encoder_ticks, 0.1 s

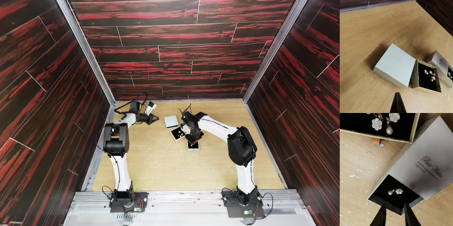R joints 36 118 93 -66 0 -2, 314 -72 64, -1 0 -100, 61 -79 -1, 27. L joints -1 122 86 -23 54 23, 481 164 101, 30 -81 -51, -73 -54 43, 0. Camera -112 61 892, 63 1 -78, -1 -100 -3
2458,3391,3112,1302,2043,2027,27,2037,3433,3025,1790,2661,2308,0

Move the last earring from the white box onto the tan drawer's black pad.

2458,3396,3113,1297,2046,2028,27,2037,3433,3025,1790,2661,2308,0
